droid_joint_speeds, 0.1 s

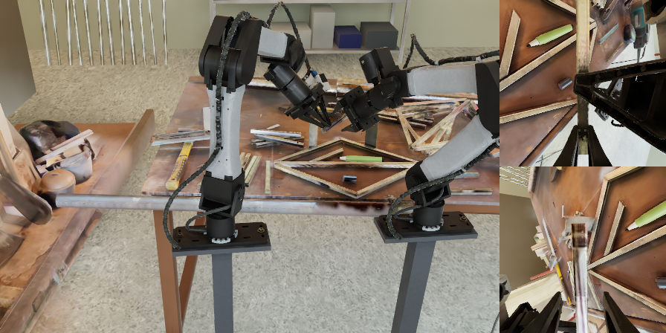R joints 24 55 35 -21 -6 76, 268 -90 155, 64 41 -65, -46 -47 -75, 46. L joints -31 96 75 -55 42 -1, 238 -44 162, -18 -67 -72, -52 -56 65, 11. Camera -933 259 710, 87 -8 -49, -10 -100 0

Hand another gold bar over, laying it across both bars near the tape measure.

[0.00, 0.00, 0.01, -0.01, -0.01, 0.00, 0.51, 0.00, 0.00, 0.00, 0.00, 0.00, 0.00, 1.00]
